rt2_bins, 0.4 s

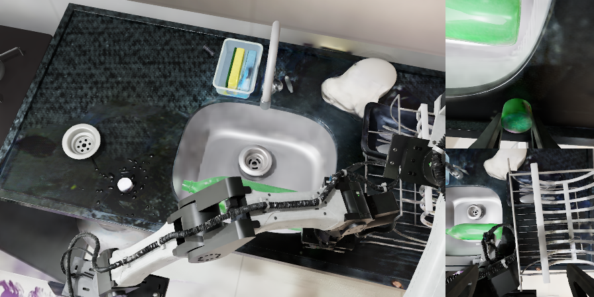R 269 -274 316, 46 0 -89, -1 -100 0, 94. L 185 -172 29, 0 1 -100, 7 -100 -1, 31. Camera -94 -20 1029, 40 9 -91, 22 -98 0

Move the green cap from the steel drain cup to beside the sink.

0 128 128 128 128 128 128 0 127 126 124 128 128 128 255
